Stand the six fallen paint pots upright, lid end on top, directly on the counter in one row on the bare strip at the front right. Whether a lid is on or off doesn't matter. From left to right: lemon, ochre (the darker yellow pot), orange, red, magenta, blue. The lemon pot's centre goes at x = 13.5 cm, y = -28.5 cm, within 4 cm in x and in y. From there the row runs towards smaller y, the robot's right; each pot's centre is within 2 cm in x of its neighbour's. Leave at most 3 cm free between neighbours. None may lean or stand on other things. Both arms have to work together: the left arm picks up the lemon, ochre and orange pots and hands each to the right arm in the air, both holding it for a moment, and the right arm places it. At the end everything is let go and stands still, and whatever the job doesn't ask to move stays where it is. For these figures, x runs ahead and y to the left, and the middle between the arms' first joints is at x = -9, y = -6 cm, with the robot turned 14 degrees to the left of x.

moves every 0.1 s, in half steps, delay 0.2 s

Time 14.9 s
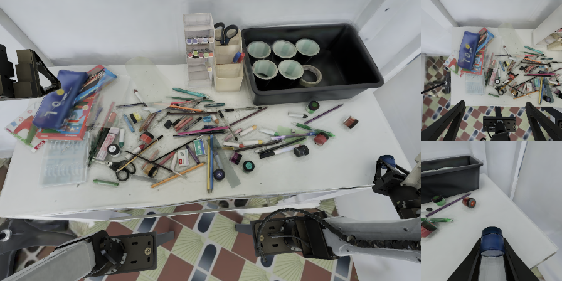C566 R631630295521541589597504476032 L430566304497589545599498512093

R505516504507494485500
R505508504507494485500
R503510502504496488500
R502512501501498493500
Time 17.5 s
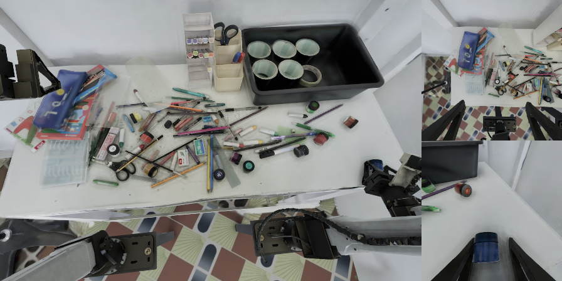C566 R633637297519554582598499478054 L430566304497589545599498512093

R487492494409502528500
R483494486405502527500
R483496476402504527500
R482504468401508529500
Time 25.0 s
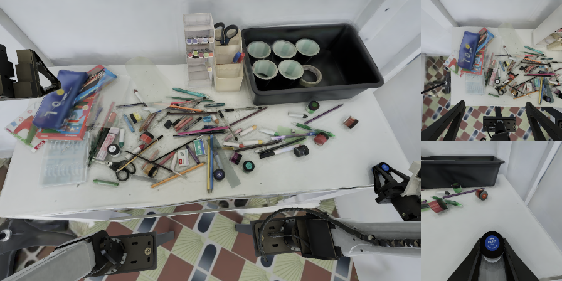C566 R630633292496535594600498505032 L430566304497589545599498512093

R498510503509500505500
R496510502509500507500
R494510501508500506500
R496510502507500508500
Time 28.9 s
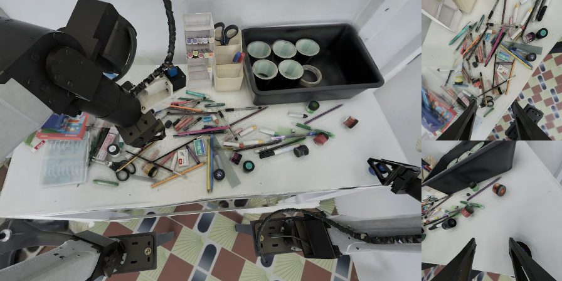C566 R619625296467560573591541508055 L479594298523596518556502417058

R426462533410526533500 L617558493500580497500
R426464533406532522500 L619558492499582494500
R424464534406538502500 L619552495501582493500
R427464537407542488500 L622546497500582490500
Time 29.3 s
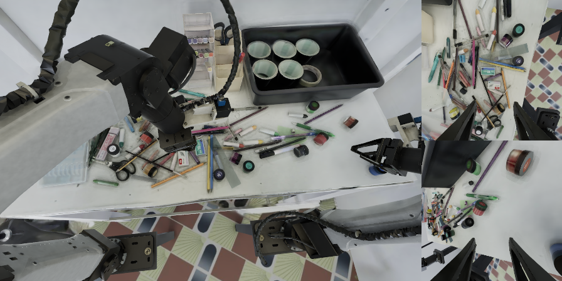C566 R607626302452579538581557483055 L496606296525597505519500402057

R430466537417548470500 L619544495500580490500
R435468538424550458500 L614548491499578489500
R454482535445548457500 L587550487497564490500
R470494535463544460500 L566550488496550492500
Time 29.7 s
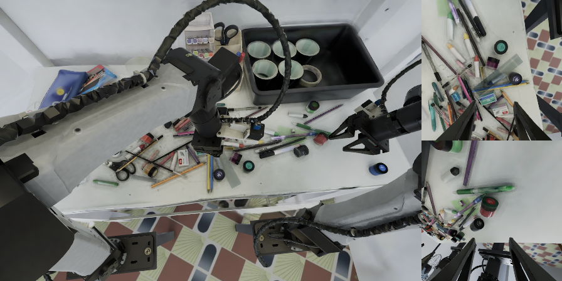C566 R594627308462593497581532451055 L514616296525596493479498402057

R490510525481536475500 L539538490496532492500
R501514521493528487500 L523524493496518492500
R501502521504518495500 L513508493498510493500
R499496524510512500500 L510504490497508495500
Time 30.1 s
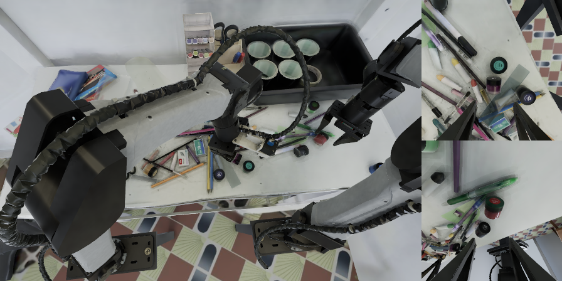C566 R590630310481595477576500435055 L523626296525596487457499410057

R493492525512508504500 L506504487494506495500
R490490525513506506500 L502504484492506497500
R490490525513504506500 L502504484491504498500
R490490525513504506500 L501504483491504498500
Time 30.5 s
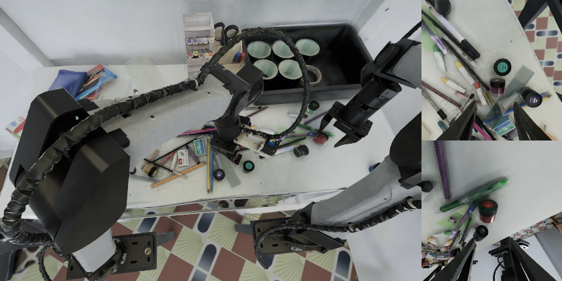C566 R592630310483596476574497433055 L524625297527596488455502411057

R491490524512504507500 L500504484493502499500
R492490519511504506500 L498506486493502502500
R493492515509502505500 L496506489
R492494507505500504500 L498504493
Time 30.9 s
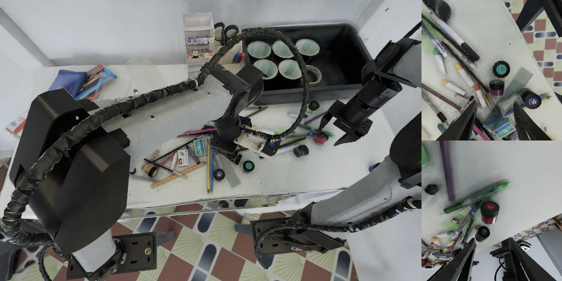C566 R592630311482596479573499432055 L524625296528595487454501411057

R496494502 L498502496
R500494500
R501496498
R501496498
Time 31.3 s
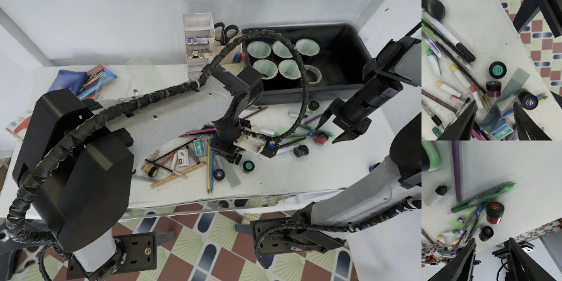C566 R591630313480596481572502431055 L524626295527595484454498411057

R501496498
R501496498
R501496498
hold
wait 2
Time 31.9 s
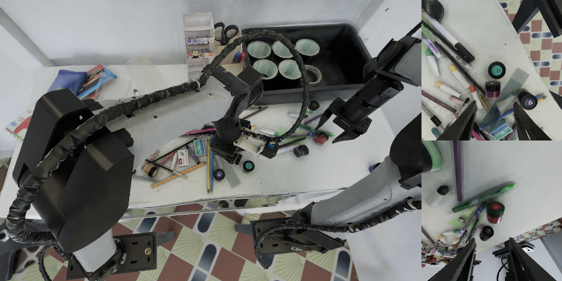C566 R591629313480596482572502431055 L524626295527595484454498411057

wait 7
R505508504500504500500 L502508501
R511516506500506500500 L504518501
R518538512500510500500 L504538501
R528560517500514500500 L506556502501502498500
R526576515499512502500 L503564500
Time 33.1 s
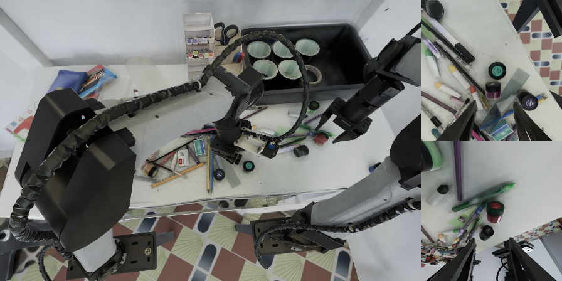C566 R591629313480596482572502431055 L524627295527595484454498411057

R518582512497510500500 L502562501
R508568506497506500500 L503544502
R500554500 L505528504
R498542499 L503516502
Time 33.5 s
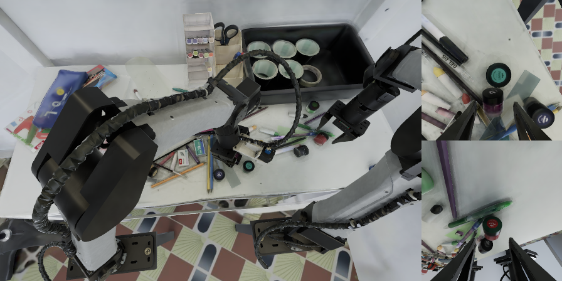C566 R595637315480597484570503428055 L525636294526595483453497412057

R497534495496504502500 L500512500
R496532492495504503500 L498512496
R495532491492504504500 L497512495
R495530491492504504500 L495512493
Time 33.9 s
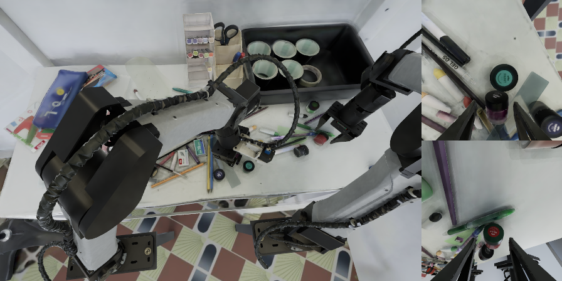C566 R596638316481597486570503428055 L525637295527595485453499412057

R495530491492504504500 L495512493
R495526491495504503500 L497508495
R495516493
R498506499
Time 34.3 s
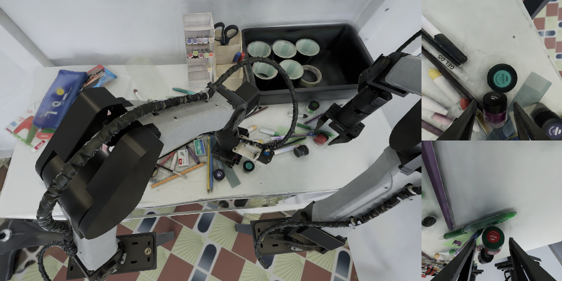C566 R595641315479596483569502428055 L525638295527595484453499412057

hold
hold
L498502499
L497502500
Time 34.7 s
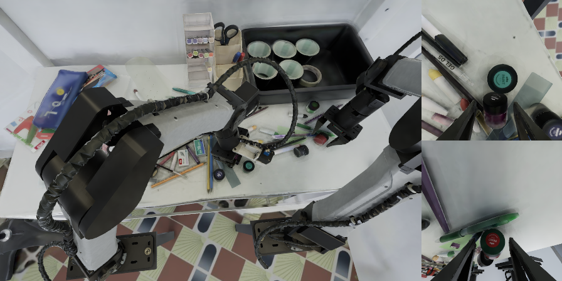C566 R595642315479596483568502427055 L525638295527595484453499412057

L496502499
L496502499
R500502500498500499460 L496498499500500500460
R500502500498500499460 L496496499500500500460
R502502497497498498463 L494496498500500503461
R502502497498498499468 L494494498499500504468
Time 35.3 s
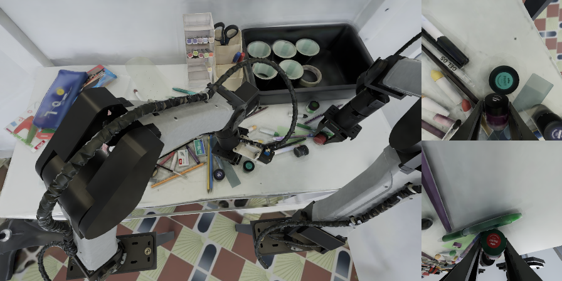C566 R594642316478596485568504426034 L526638295529595485453500412035

R502502497498498499468 L494494498499500504468
R502500497498498499468 L494494498499500504468
R502500497 L494494498
R502500497 L494494498
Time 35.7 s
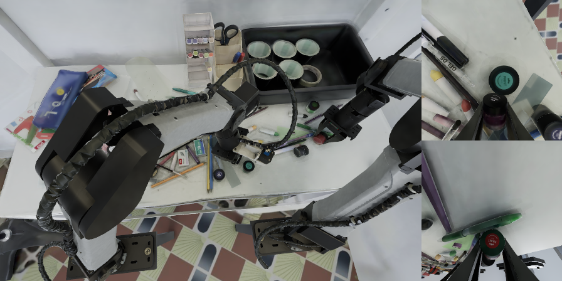C566 R594642316478596485568504426032 L526638295528595484453500412032

R502500497 L494494498
L494494498
R502500497 L496496502
R502500497 L499496504
L501496506
L502496507
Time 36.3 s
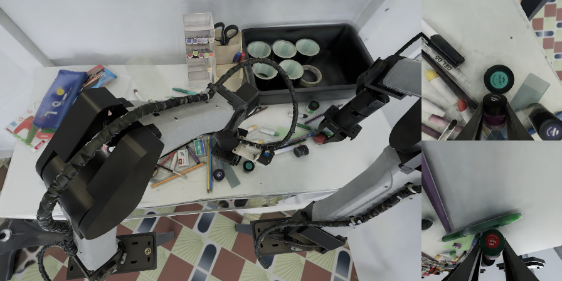C566 R594642316478596485568504426032 L525638294526595483453497412032

L503496505
L505496507
L505496507
L503496505
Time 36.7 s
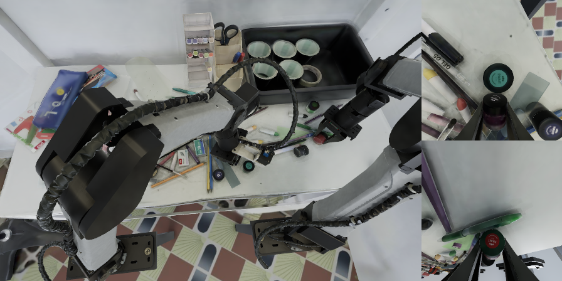C566 R594642316478596485568504427032 L524638294526595483453497412032

L505496504
L503498502
L503498502
L503498502
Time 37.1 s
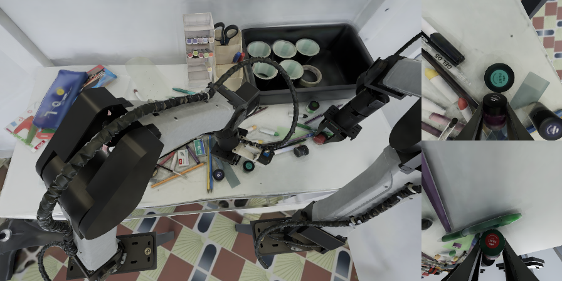C566 R594642316478596484568504427032 L524638294526595484453498412032

L504498501
L504498501
hold
hold
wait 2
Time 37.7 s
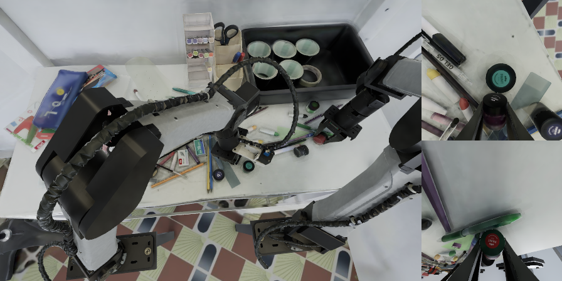C566 R594642315478596484568504427032 L525638295526595484453498412032

R500492497498500499504 L501492498500500497504
R498484496 L501488498
R490458487497500500500 L498472496498500499500
R483432476496500502500 L498458493
R465412480513494516500 L499436494
R453396491533488529500 L499422494
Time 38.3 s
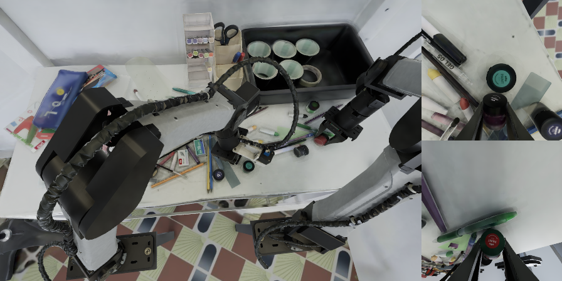C566 R595642313479596481568500427032 L525637295526595484453498412032

R459404501565476544500 L500418500501494493500
R466424501588468557500 L499422502501486488500
R487446497603464551500 L504436508501474476500
R505454509615464535500 L513446523503462461500
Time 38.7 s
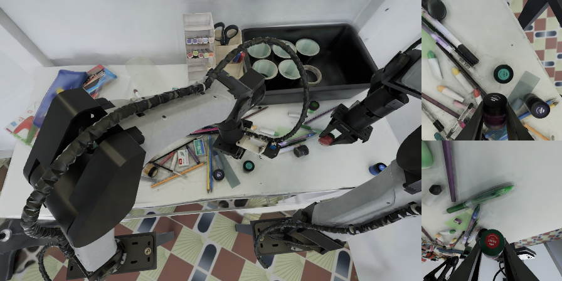C566 R592631310471595491573515433032 L526628296529595487453502412032

R516454518625464512500 L507460523500454454500
R525450523631468496500 L507466526500452449500
R531446522631470476500 L512462527499456443500
R538444520631476463500 L516454531500458439500
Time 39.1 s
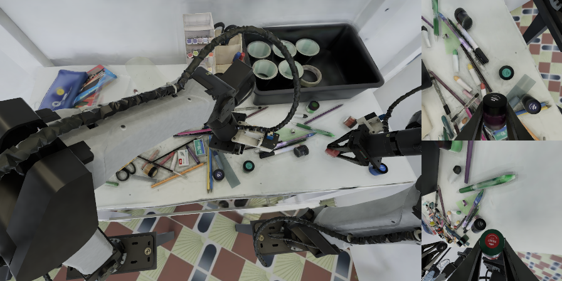C566 R594629302453583529573555460032 L525621297546589495472509404032

R540442517627480445500 L517448534500460436500
R544440515623486434500 L515444532501462434500
R548438513616490421500 L514444531500468436500
R554436509611494412500 L511442531501472434500
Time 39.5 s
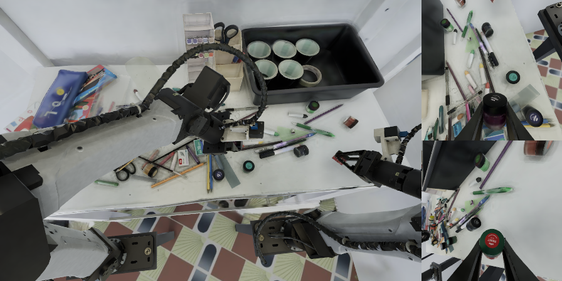C566 R598628298460569560581557488032 L524619299564577504493511401032

R556442503597500406500 L508440532501476437500
R555448498586504405500 L505440527501480437500
R545466498566506420500 L503438525503484441500
R540480498551506433500 L503436522505488442500
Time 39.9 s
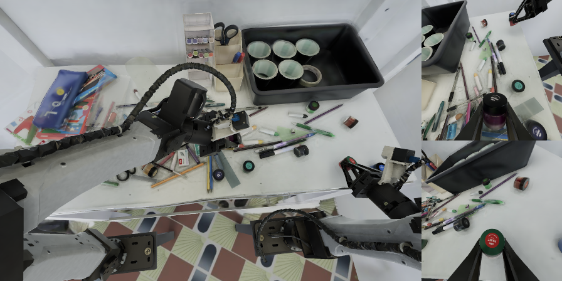C566 R603628293484548586597523505032 L522617302581556514513507401032

R528496504538502456500 L499448517504490450500
R518508509532500472500 L496462512501494457500
R513506513528498484500 L493480505496498469500
R509502512526500490500 L494496501491498480500
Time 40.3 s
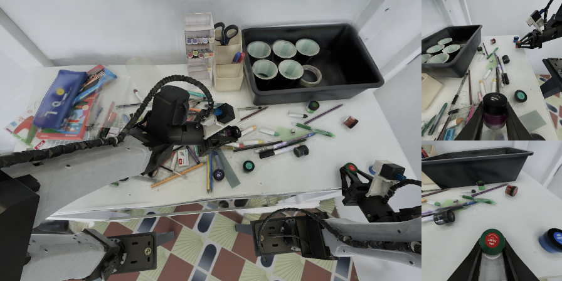C566 R604632291495541591600504504032 L521613304590540519520502402032

R510494510523500490500 L496498499493500487500
R508502506515500494500 L498500499495500491500
R508502503509500495500 L499502502498500493500
R507504501504500495500 L496504502
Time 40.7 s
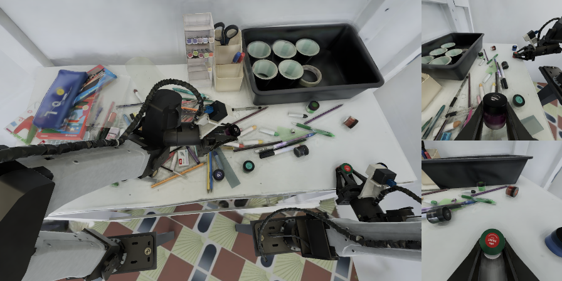C566 R604635292495532595600501505032 L521611304593532519521497402032

R506506499 L496506502
R506506499 L496506502
R506508499 L496506502
R507508498
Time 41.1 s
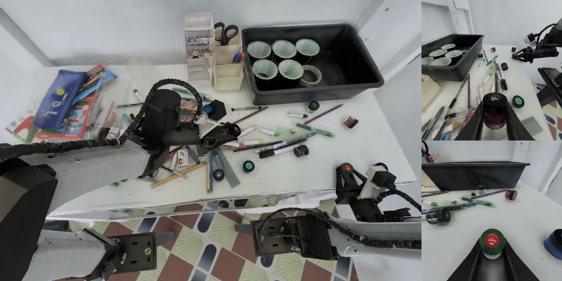C566 R604635292496527596600499505032 L520611304594530519521496402032

R506508499
R504508498
R504508498
R504508498
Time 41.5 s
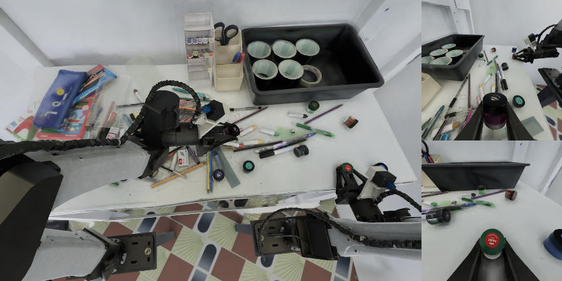C566 R604635292496527596600499505032 L520611304594529519521496402032

R504508498
R504508498496502499524
R506508499496502499524
R501508498494500501515
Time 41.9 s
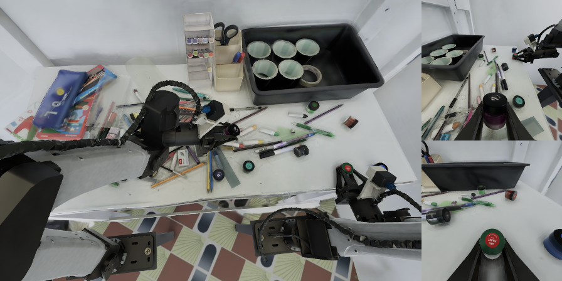C566 R605635292496527596600498505040 L520611304594529519521496402032

R498508499
R496508499
R497508498
R497504498
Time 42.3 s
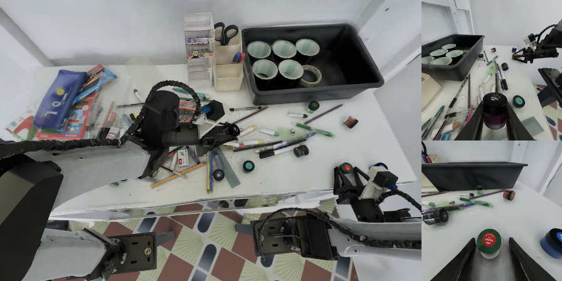C566 R605635292497527596600499504055 L520611304594529519521496402032

R497500498
R498482496
R499462494
R496432492496498502500
R495404493502496504500
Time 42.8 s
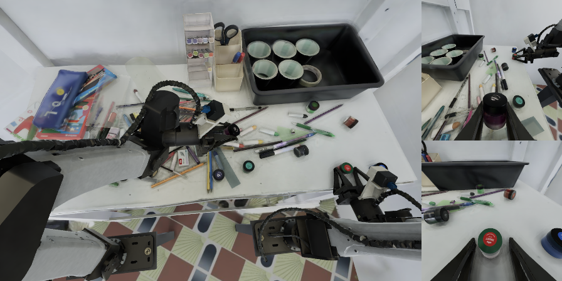C566 R605635291496532595600499505055 L520611304594529519521496402032

R476392504499488517500
R448396515492478532500
R408412526479466552500
R380422535468456564500
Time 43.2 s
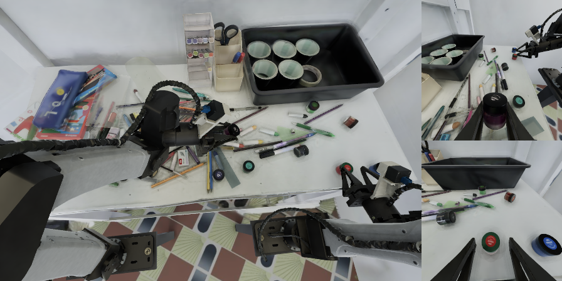C566 R604625290490539592599501510055 L520611304594529519521496402032

R365428539454454565500
R362428536440458563500
R363428535431464552500
R367430533421470545500
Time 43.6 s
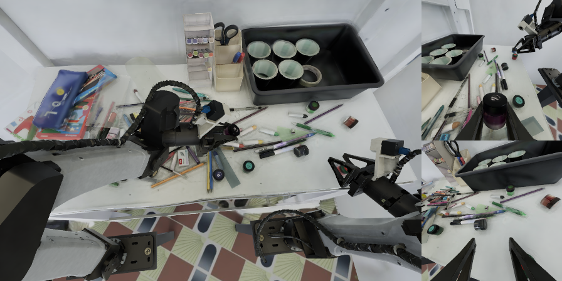C566 R587619296458550575590527533055 L520612304594530519521496402032

R366430534415476530500
R367430535410480518500
R366428537412486499500
R368428538413492487500
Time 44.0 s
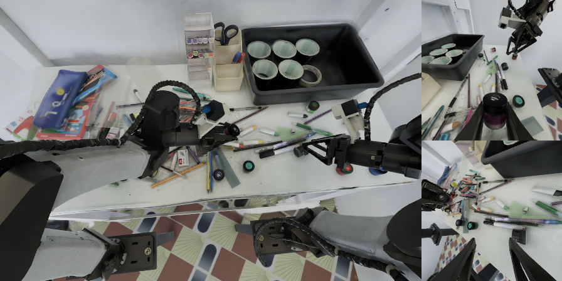C566 R561613304432568529573556540055 L520612304594530519521496402032

R368440528425502482500
R370450520436508478500
R382460504457514484500
R392464498473518492500
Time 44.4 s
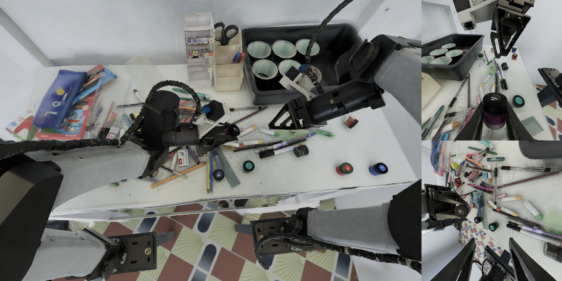C566 R538608310441580491575558530055 L520612304594530519521496402032

R420470495486520502500
R438470504495520506500
R460468512503516510500
R473468512506512512500
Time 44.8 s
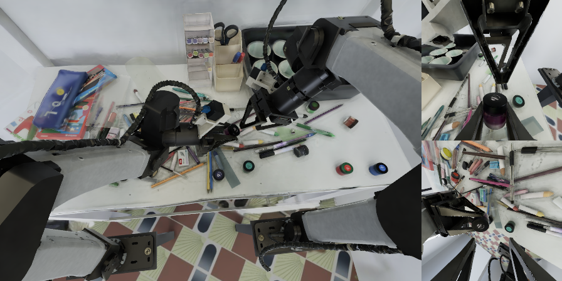C566 R526608308448583481580555522055 L520612304594530519521496402032

R478466508507508513500
R481466508507506513500
R479466507507504513500
R479466507507504513500
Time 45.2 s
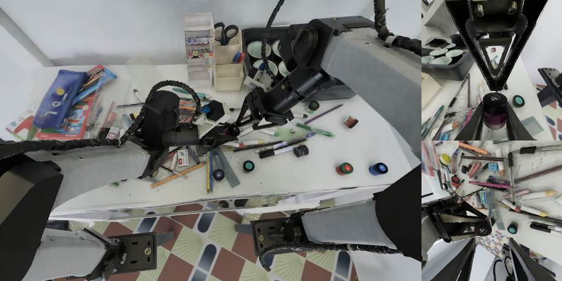C566 R524608309448584482582555517055 L520612304594530519521496402032

R481466505507502513500
R482468506509502512500
R486476504507500511500
R492488501502500507500
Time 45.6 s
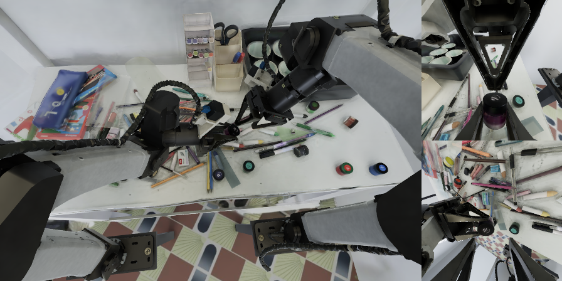C566 R523605310445582485581557517055 L520612304594530519521496402032

R496498499
hold
hold
hold
